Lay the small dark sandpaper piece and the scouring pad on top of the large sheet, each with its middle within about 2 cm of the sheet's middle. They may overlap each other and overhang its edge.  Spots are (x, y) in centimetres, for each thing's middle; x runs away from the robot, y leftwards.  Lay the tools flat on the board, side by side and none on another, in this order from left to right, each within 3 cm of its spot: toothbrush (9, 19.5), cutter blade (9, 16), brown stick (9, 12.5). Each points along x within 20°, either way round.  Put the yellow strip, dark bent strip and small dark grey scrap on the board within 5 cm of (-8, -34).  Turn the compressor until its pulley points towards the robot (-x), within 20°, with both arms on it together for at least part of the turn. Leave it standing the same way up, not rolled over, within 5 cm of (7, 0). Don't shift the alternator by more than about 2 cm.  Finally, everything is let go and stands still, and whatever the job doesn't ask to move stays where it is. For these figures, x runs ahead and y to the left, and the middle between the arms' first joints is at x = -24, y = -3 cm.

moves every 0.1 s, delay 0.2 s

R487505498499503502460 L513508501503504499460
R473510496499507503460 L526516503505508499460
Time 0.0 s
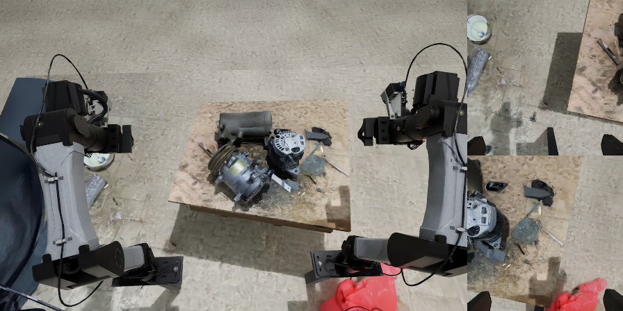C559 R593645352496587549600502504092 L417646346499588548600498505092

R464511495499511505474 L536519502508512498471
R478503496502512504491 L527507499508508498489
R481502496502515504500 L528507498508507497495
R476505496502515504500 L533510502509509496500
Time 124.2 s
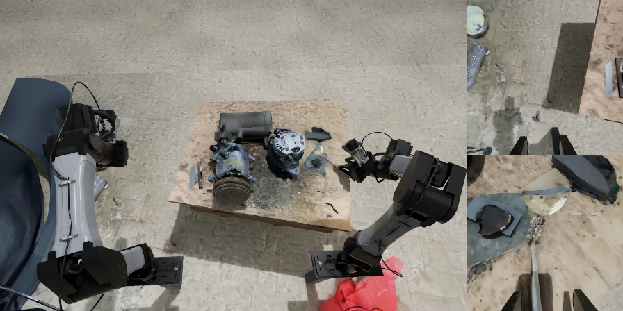C559 R599717370453571553572495569043 L414664347499589545600499504026

R498499497502499503500
R498499497502499503500
R498499498
R499499499
R499499500
hold
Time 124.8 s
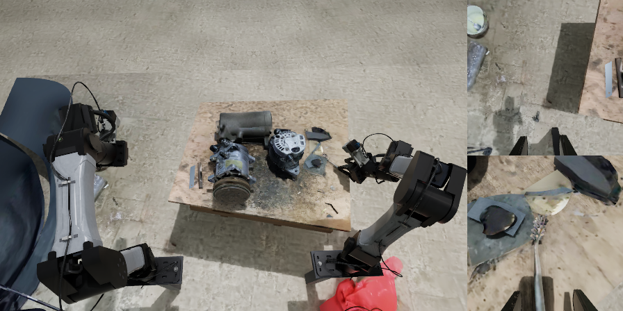C559 R599717369452569554572496570043 L414664347499589545600499504026

hold
R501502499501499501495
R502505499501498501495
R502506498501498501494
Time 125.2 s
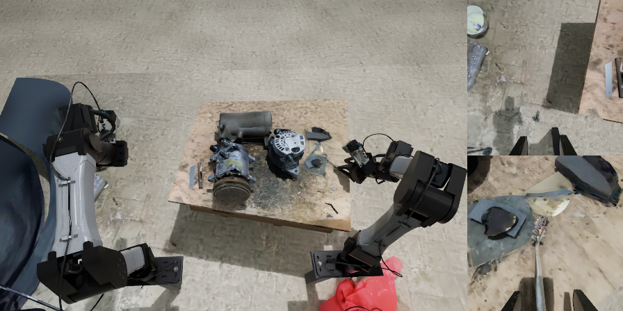C559 R599717369451568554572496570041 L414664347499589545600499504026

R502507499501498501494
R502506499502498502494
R502505499502498502494
R500505499501498502495
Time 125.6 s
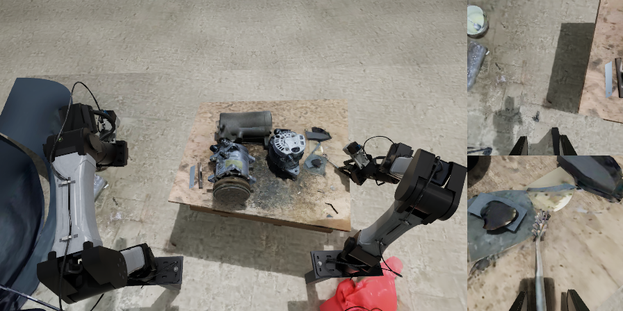C559 R599720368449567554571497571031 L414664347499589545600499504026

R499506499500499501500
R499505499
R499506498498500501500
R498508497497500502500
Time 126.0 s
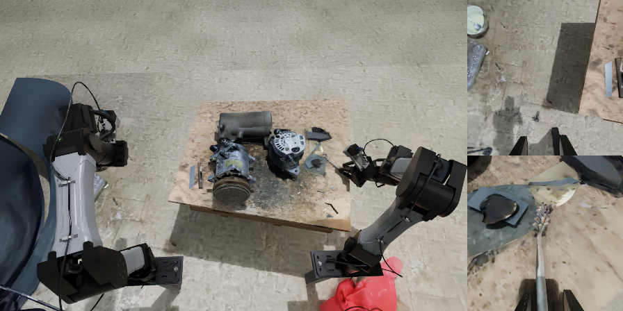C559 R599722368448566553570498571027 L414664347499589545600499504026

R498507497498500502500
R498507497498500502500
R499510496496500501500
R499511496496500501500
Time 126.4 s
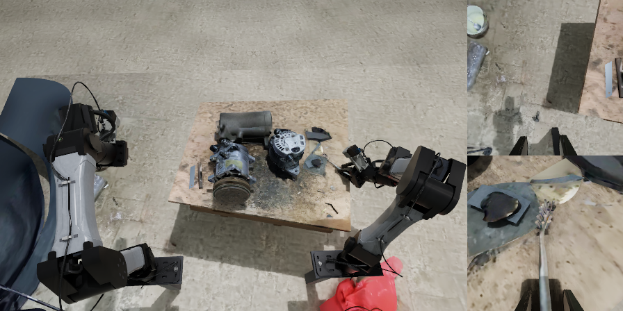C559 R599723367446565553570500572027 L414664347499589545600499504026

R500500500500500500500
hold
hold
hold
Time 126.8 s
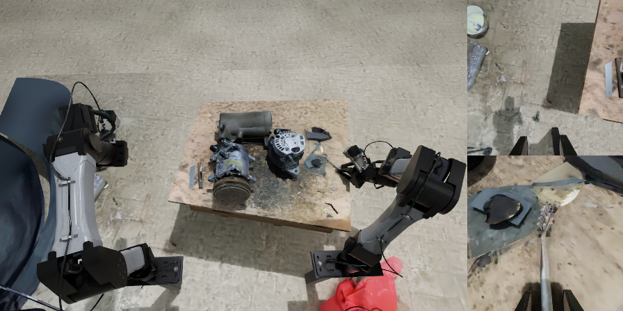C559 R598723367444564553569501572027 L414664347499589545600499504026

R500501500500500500495
R500501500500500500495
R500501500500500500490
R500501500499500500490
R500501500499500500491
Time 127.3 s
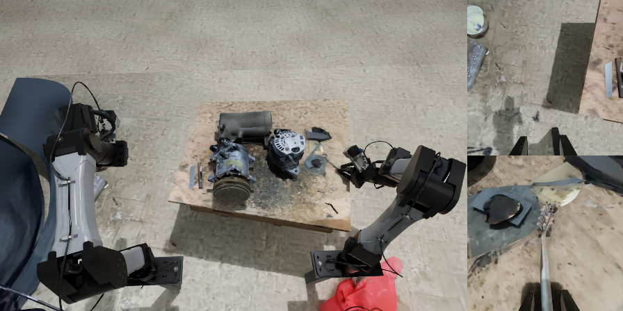C559 R598723367444564553569501572020 L414664347499589545600499504026

R500501500500500500493
R500501500500500500495
R500501500499500500495
R500501500499500500495
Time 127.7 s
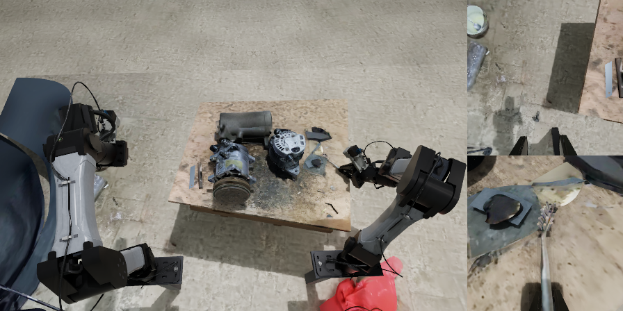C559 R598723367444564553569501572010 L414664347499589545600499504026

R500501500500500500495
R500501500500500500505
hold
hold
hold
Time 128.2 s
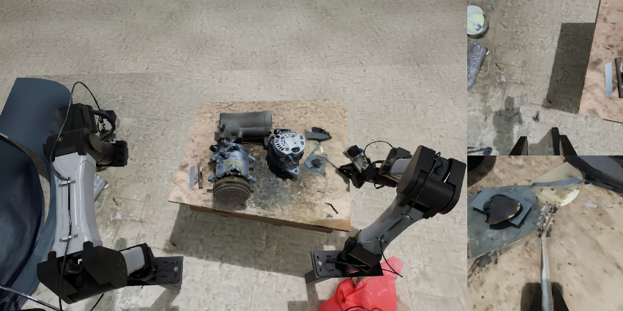C559 R598723367444564553569501572010 L414664347499589545600499504026

R503485504504500497500
R505469509509500494500
R497449503509502494500
R487434495506505496500
R478430488501507499500
R473433487499508501500
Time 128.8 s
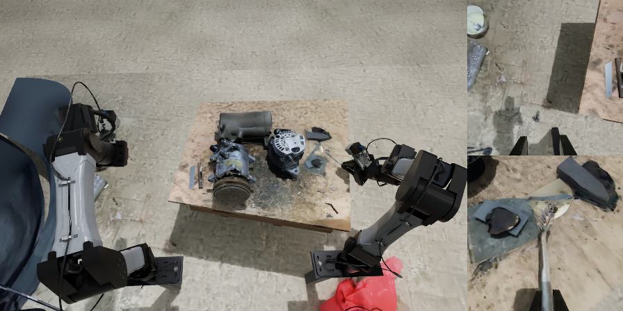C559 R599714368448563558570493571010 L414664347499589545600499504026

R466442486497510502500
R461447486497512502500
R460461487495512503500
R463474488494513504500
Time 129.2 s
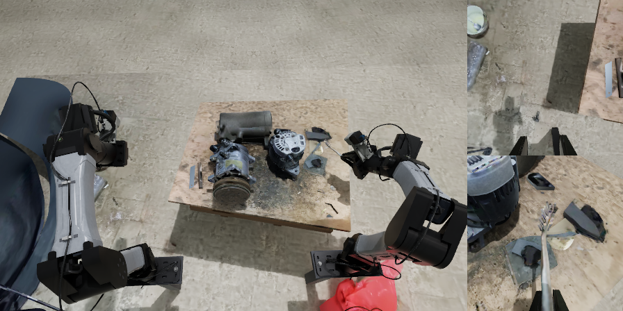C559 R588692364451562561573491568010 L414664347499589545600499504026

R466484490493513504500
R479492492494512502500
R479493495495512501500
R474495495496511501500
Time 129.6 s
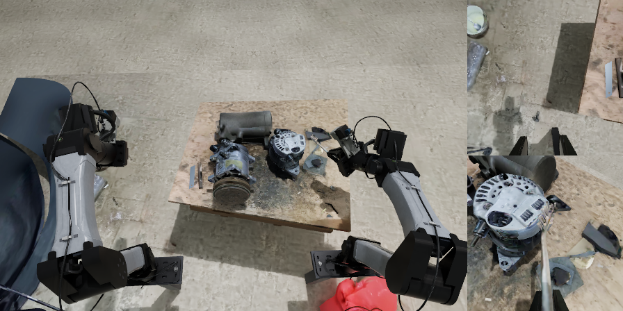C559 R573683361452562562576495564010 L414664347499589545600499504026

R466493495498511501500
R479493497499511501500
R480494498498513501500
R475495498499512501500
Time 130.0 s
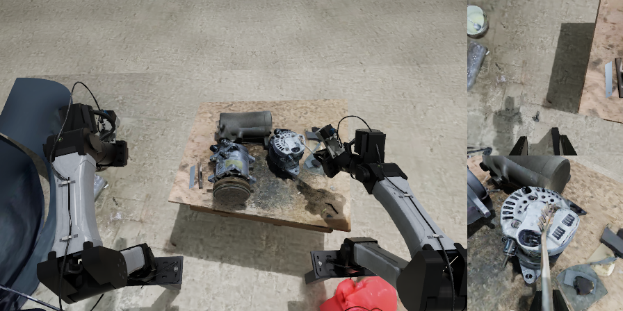C559 R561682359454564561578497562010 L414664347499589545600499504026

R467494497499512501500
R481494500500512500500
R481494502500513500500
R476491503501513501500
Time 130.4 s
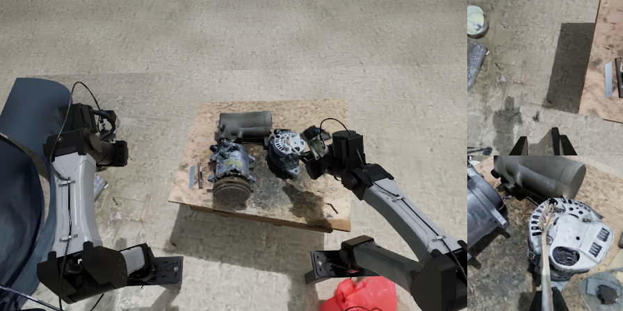C559 R548682356456566560581500559010 L414664347499589545600499504026

R467488502501512502500
R477483506503512502500
R476477509505513503500
R471475509505513503500
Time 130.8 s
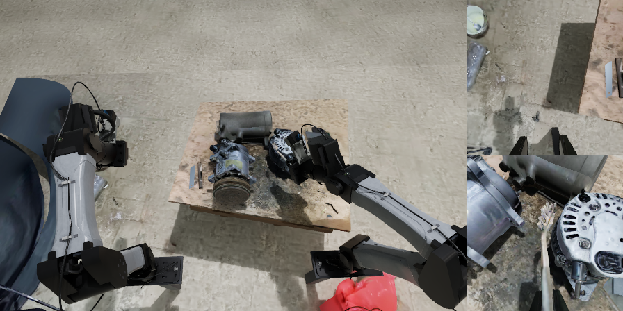C559 R538685353460570559583501555010 L414664347499589545600499504026

R463475507505512504500
R474477508505511504500
R474477508505512504500
R469476507505512504500
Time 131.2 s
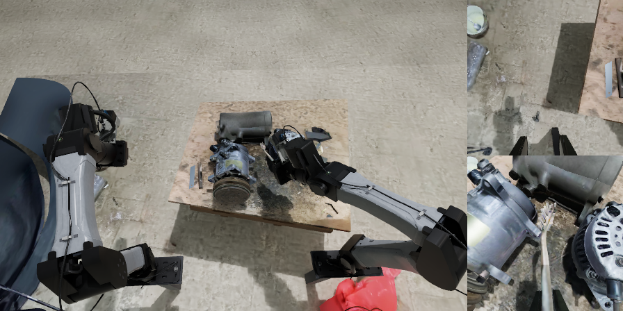C559 R528685353464571561586500551010 L414664347499589545600499504026

R460476505504511505500
R473479505504510504500
R474479505504511504500
R469478504504511504500
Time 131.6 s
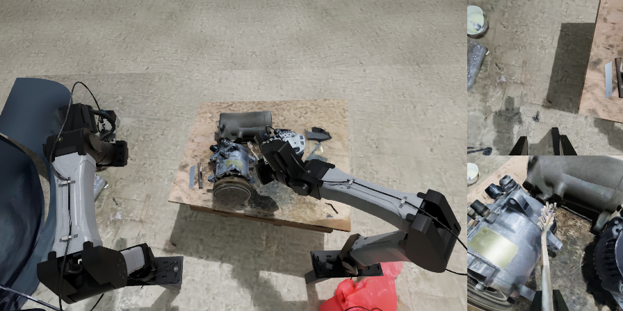C559 R515683352466570563588501547010 L414664347499589545600499504026

R460477503504510504500
R471479504504509504500
R472479504504510505500
R468479503504511505500
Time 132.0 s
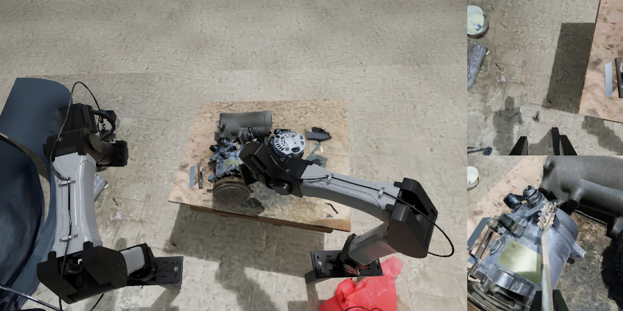C559 R505683352469571563590501543010 L414664347499589545600499504026

R459479502504510505500
R470481503504509504500
R471484504504510505500
R467485504504510505500
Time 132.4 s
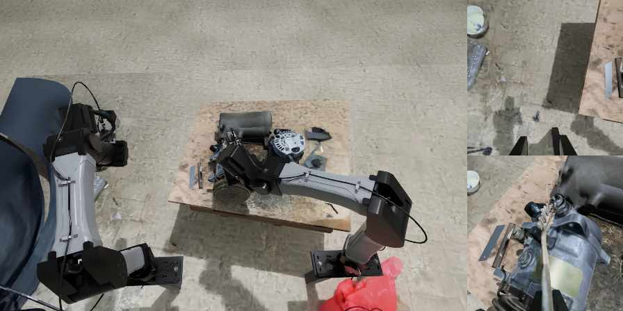C559 R494683351472571564592502539010 L414664347499589545600499504026

R459488502504510505500
R469489501504508504500
R472493503504509505500
R470496505504510505500
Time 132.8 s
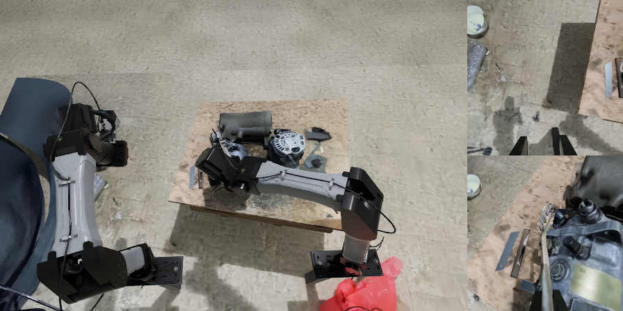C559 R483684350475572565594503534010 L414664347499589545600499504026

R463501504504510505500
R473500502504508504500
R476503503504508504500
R476504505504509504500
